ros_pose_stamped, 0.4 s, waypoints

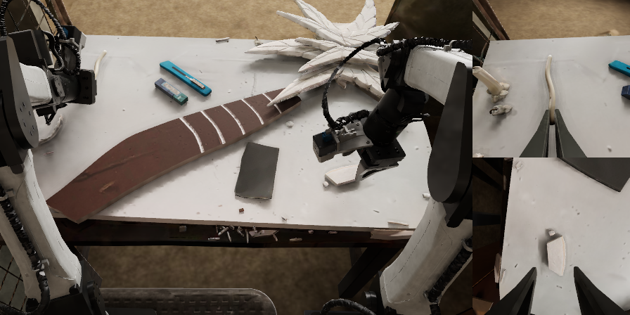R 294 -218 49, -7 20 -98, 96 29 -1, 53. L 497 324 27, 74 -14 -66, -13 -99 6, 8. Camera -117 4 692, 54 0 -84, 2 -100 2
right_pose: {position: {x: 0.2941, y: -0.2183, z: 0.0494}, orientation: {x: -0.592, y: -0.799, z: -0.059, w: 0.088}}
right_gripper: {position: 0.0531}
left_pose: {position: {x: 0.4968, y: 0.3239, z: 0.0266}, orientation: {x: 0.910, y: -0.046, z: 0.408, w: 0.054}}
left_gripper: {position: 0.0084}

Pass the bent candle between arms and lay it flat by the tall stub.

right_pose: {position: {x: 0.2946, y: -0.2175, z: 0.0500}, orientation: {x: -0.597, y: -0.795, z: -0.062, w: 0.090}}
right_gripper: {position: 0.0540}
left_pose: {position: {x: 0.5048, y: 0.3373, z: 0.0225}, orientation: {x: 0.901, y: -0.038, z: 0.432, w: 0.021}}
left_gripper: {position: 0.0000}
